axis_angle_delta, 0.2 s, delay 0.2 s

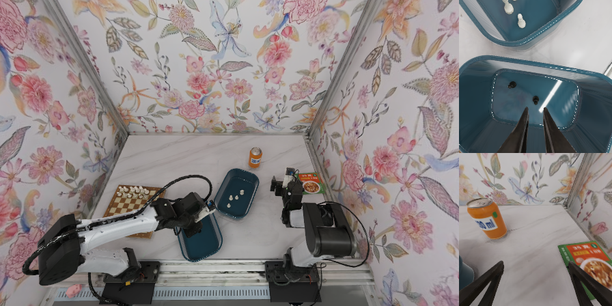R 369 -328 89, 94 -10 -34, -9 -99 3, 95. L 158 60 76, 17 -31 -93, -85 -53 2, 22. Camera -120 -60 882, 63 -1 -77, 0 -100 1

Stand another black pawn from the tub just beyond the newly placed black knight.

right position: 0.0 0.0 0.0; rotation: 0.79 -0.58 -0.19 0.1
left position: 0.2 -0.1 -1.2; rotation: 0.87 -0.22 0.43 1.1; gripper: 2.3
